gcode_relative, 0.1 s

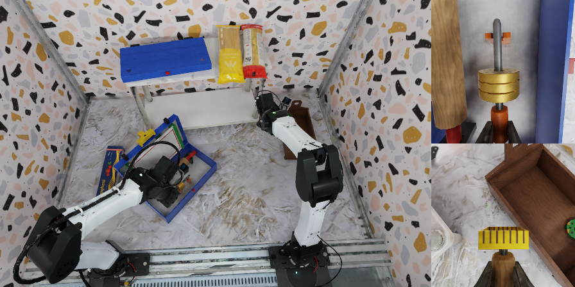R 476 -283 111, 51 -36 -79, -63 -78 -5, 21. L 226 133 62, 26 -16 -95, -67 -74 -6, 15. Camera -121 -12 949, 53 -3 -85, -5 -100 0

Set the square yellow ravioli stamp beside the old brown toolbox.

T1 G91 G1 X-4.8 Y6.3 Z-7.6 A0.2 B0.4 C-3.8 S0.0
T2 G91 G1 X0.0 Y0.0 Z0.0 A0.0 B0.0 C0.0 S0.0
